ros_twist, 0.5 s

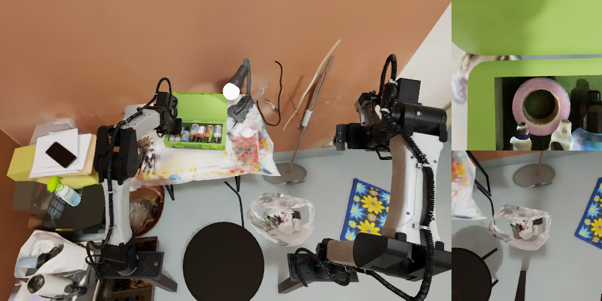R 274 -361 312, 47 -1 -88, -4 -100 -1, 94. L 540 232 41, 45 -5 -89, -6 -100 2, 25. Camera -136 -17 855, 57 2 -82, 2 -100 -2

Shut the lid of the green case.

right_twist: {linear: {x: 0.000, y: 0.000, z: 0.000}, angular: {x: 0.00, y: 0.00, z: 0.00}}
right_gripper: {position: 0.094}
left_twist: {linear: {x: -0.026, y: -0.004, z: 0.033}, angular: {x: 0.12, y: 0.10, z: -0.20}}
left_gripper: {position: 0.024}
